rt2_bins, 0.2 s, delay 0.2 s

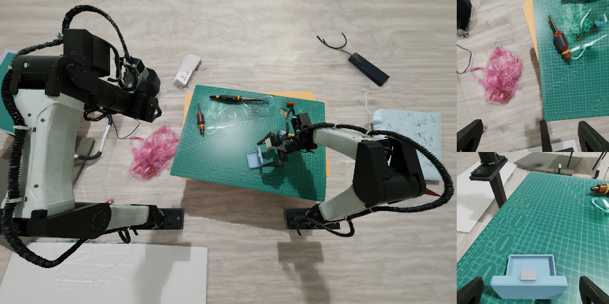R 249 -118 355, -15 88 -44, 99 16 -3, 93. L 329 281 564, 36 -11 -93, -30 -96 0, 94. Camera 39 23 998, 32 0 -95, 0 -100 0

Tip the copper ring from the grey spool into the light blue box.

0 133 123 135 112 132 127 0 128 128 128 128 128 128 0
